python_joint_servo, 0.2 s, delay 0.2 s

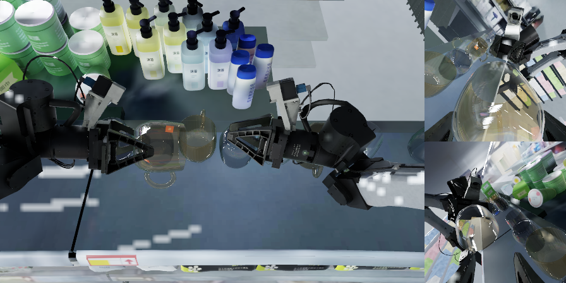R joints 34 101 41 60 -42 37, 301 -55 201, 22 97 1, 78 -18 -60, 44. L joints -27 85 45 16 56 -29, 270 105 207, 7 -97 -22, -64 -22 74, 91. Camera -6 -1 709, 49 -2 -87, -1 -100 2
right.servo_j([0.602, 1.767, 0.720, 1.054, -0.740, 0.650])
right.gripper.move(0.044)
left.servo_j([-0.473, 1.478, 0.783, 0.284, 0.983, -0.508])
left.gripper.move(0.091)

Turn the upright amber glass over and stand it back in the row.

right.servo_j([0.643, 1.866, 0.804, 1.166, -0.748, 0.706])
right.gripper.move(0.043)
left.servo_j([-0.516, 1.501, 0.706, 0.631, 1.000, -0.799])
left.gripper.move(0.068)
